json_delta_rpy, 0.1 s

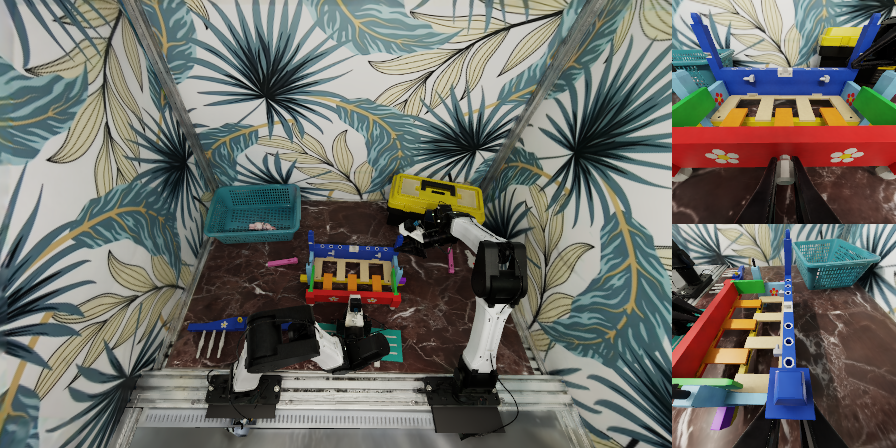R 415 -161 119, 4 86 -50, 100 -4 0, 18. L 228 -2 70, 97 -2 -24, -2 -100 0, 17. Camera -114 68 893, 63 -1 -78, 0 -100 2

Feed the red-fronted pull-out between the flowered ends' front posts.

{"right": {"grip": 0.00}, "left": {"position": {"x": 2.9, "y": 0.2, "z": -0.1}, "grip": 0.00}}
